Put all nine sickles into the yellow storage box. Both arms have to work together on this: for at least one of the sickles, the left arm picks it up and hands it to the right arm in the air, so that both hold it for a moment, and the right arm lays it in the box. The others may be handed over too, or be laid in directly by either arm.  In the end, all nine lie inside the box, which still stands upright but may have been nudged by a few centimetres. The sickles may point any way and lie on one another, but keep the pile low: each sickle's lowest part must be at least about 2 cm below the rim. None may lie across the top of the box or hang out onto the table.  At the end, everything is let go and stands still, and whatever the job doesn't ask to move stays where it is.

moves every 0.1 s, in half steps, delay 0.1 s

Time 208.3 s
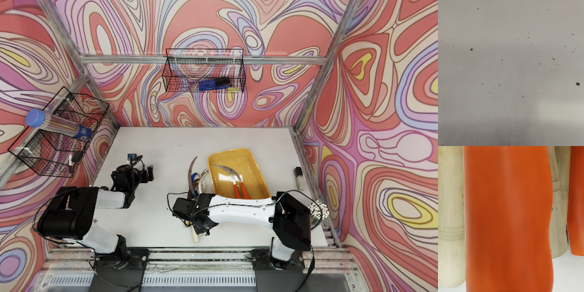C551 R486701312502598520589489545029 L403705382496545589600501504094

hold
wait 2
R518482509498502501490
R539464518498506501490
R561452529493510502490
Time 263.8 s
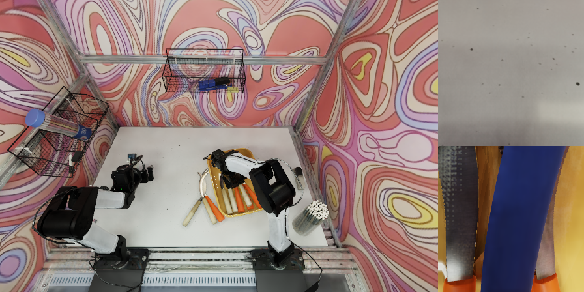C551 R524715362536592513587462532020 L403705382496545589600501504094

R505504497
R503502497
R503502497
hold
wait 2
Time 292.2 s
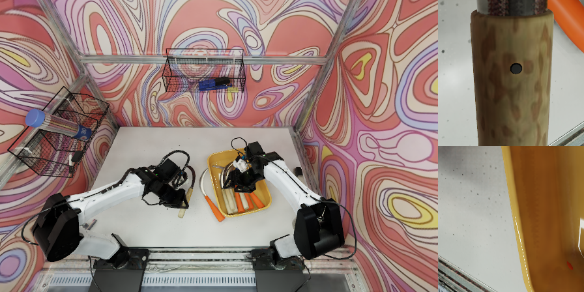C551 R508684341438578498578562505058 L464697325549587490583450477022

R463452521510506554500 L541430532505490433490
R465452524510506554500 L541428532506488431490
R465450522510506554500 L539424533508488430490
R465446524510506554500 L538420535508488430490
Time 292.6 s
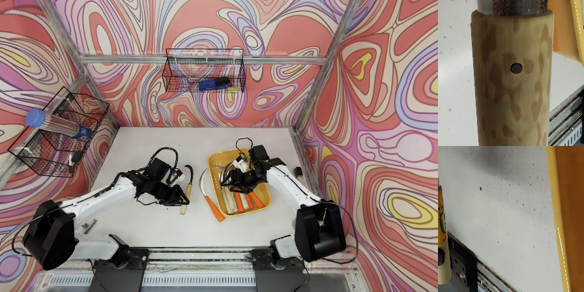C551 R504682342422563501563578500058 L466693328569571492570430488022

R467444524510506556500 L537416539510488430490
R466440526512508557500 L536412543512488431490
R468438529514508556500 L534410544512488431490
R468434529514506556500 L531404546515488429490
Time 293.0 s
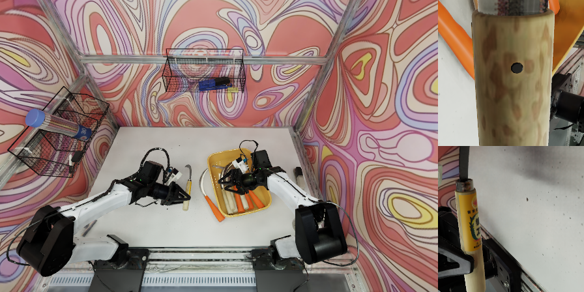C551 R500681344411545505544590495058 L468689331586552497552414500022

R467428533517506554500 L528398549517488430490
R467426531517504552500 L527396546519490435490
R474432526518502542500 L522402541521494445490
R476436521517500536500 L518408534523496452490
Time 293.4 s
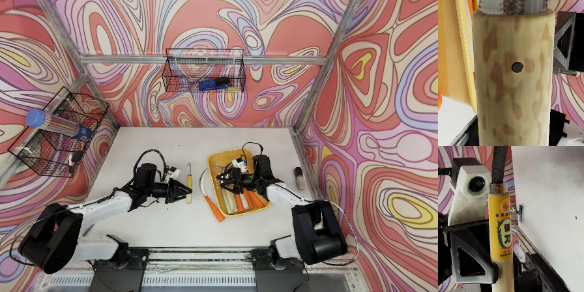C551 R497679348404524511523597491058 L471685336595530505529405509022

R477438515519500530500 L513412528525498459490
R479446511518500525500 L510420523524498465490
R481452509517498521500 L509426521525498469490
R485456510516500519500 L506430516524498471490
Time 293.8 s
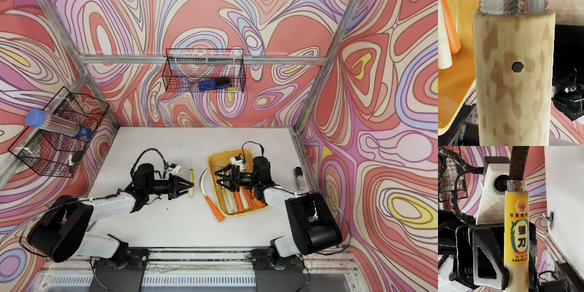C551 R495675350402512513511599492058 L473679341598516509515402511022

R485458509516500519500 L504434516522498473490
R488464505514502516500 L503438513523498475490
R491468504513502512500 L502444509524498479490
R495468503514502510500 L499448504525500484490
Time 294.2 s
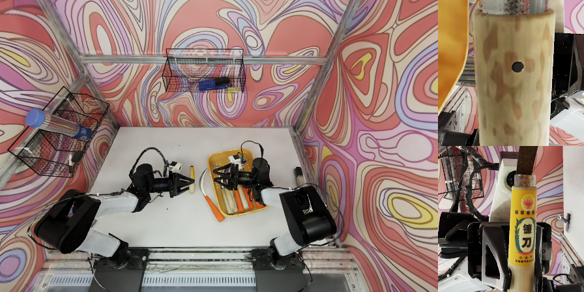C551 R493673351401506513505600492058 L474676343599509511508401512022

R495472503515502506500 L498454501524500486490
R496478501513502506500 L498458501524500488490
R496482501512502503500 L498462501521500489490
R498486501510502503500 L498464499521500491490
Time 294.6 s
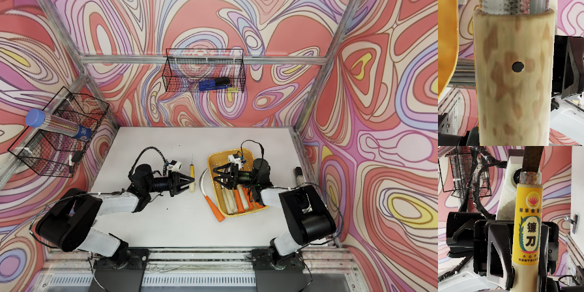C551 R492671351401503513502600495058 L474675343599506511505401511022

R499490502506502502500 L498466499521500491490
R499492502 L501470498519500493490
R499494502 L501474498516500494490
L501480498511500497490
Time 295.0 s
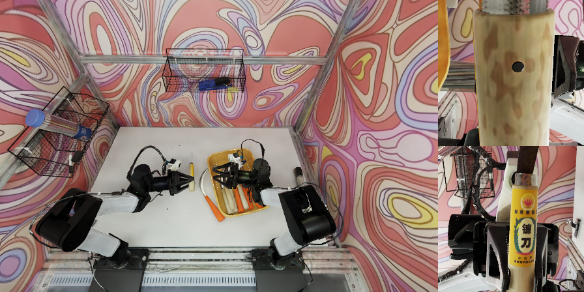C551 R492670351401502514502600498058 L474672344599503512502400505022

L501486498507500498490
L501492498
hold
hold
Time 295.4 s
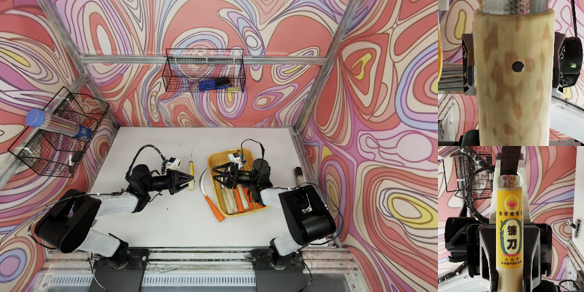C551 R492670351401502514502600498058 L474670343599501512501400502022

hold
hold
R474496504
R448496509
R424496515500498500500
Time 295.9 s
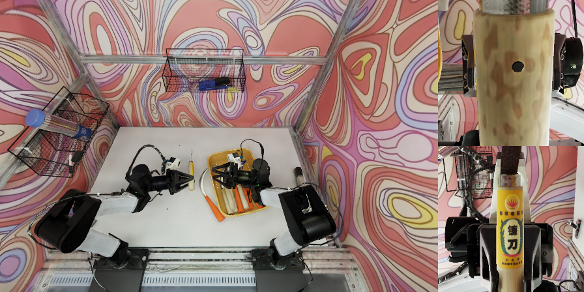C551 R490669351401502513501600499058 L474670343599501512501400501022

R419504524
R428512529495504497500
R454514525495506497500
R464514526495508497500
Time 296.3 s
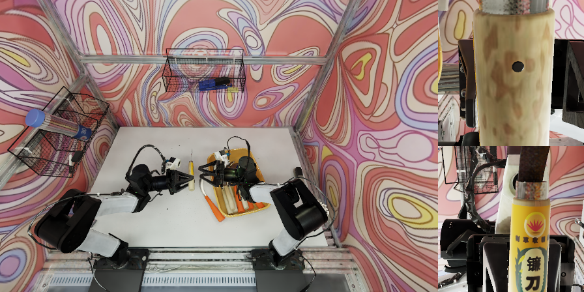C551 R477667351400501510501600501058 L474670343599501512501400501022

R467518522495506497500
R464520519495504497500
R466520518495504497500
R473518516494504498500
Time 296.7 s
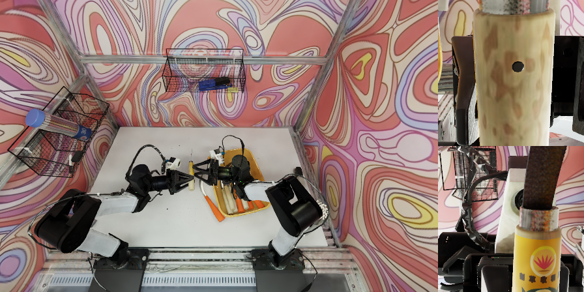C551 R472667353401501511501600501058 L474670343599501512501400501022

R477518515494504498500
R477516515494504498500
R479514515
R477512515
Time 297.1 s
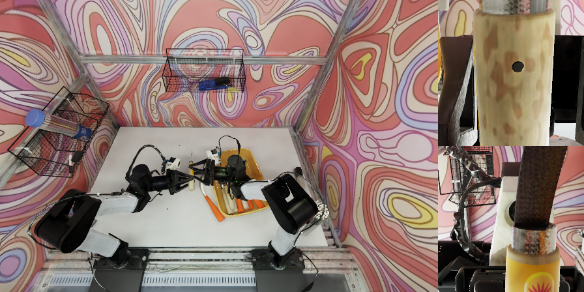C551 R469668354401501512501600500058 L474670343599501512501400501022

R482514514
R489516511
R493516511
R496516509
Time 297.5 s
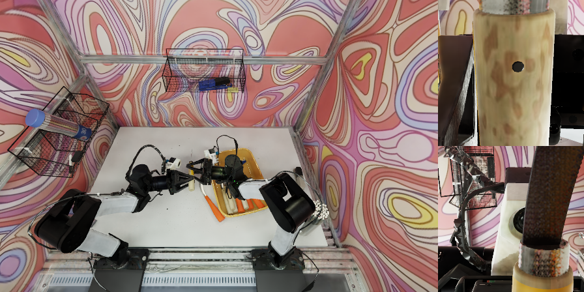C551 R466667354401501512501600500058 L474670343599501512501400502022

R496514509
R496514509
R496514507
R499508504
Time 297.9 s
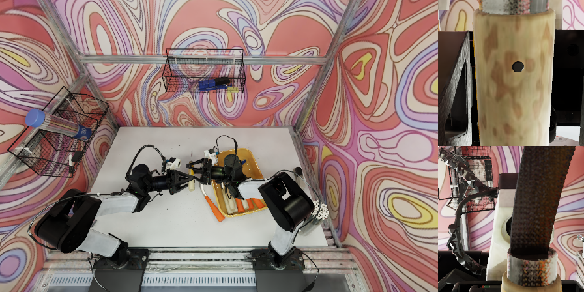C551 R466669355401502513502600499058 L474670343599501512501400502022

hold
hold
hold
R500498500502500501460
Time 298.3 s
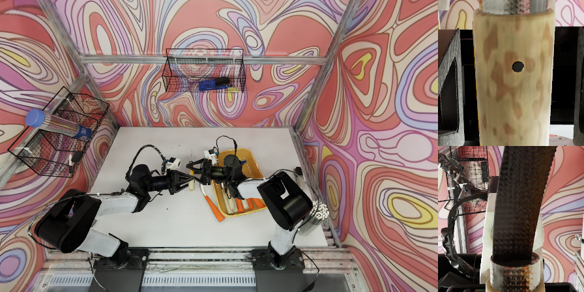C551 R466670355401503513502600498058 L474670343599501512501400502022

R500498500502500501460
R500498500502500501460
R500496500502500501479
R500496500502500501480
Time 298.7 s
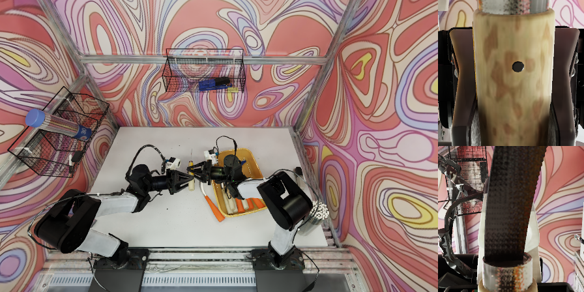C551 R466670355401503513503600497021 L474670343599501512501400501022

R500496500502500501480
R500496500502500501480
R500496500
R500496500
R500496500
R500496500
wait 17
L500500500500500500530
L500500500500500500530
L500500500500500500525
R503504497
